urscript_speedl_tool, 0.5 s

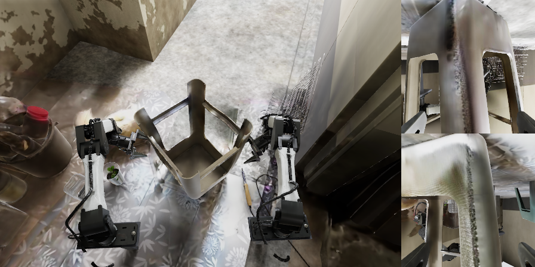R 189 1043 510, -82 46 -35, 39 0 -92, 93. L -287 1024 544, 91 42 -4, 6 -4 100, 94. Camera 1219, -1 85 52, 100 1 0

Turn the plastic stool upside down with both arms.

speedl(in_tool([0.001, -0.001, 0.001, 0.00, 0.00, 0.00]), a=5) # right
rq_move(0) # right
speedl(in_tool([0.001, 0.001, 0.001, 0.01, 0.00, 0.00]), a=5) # left
rq_move(0) # left
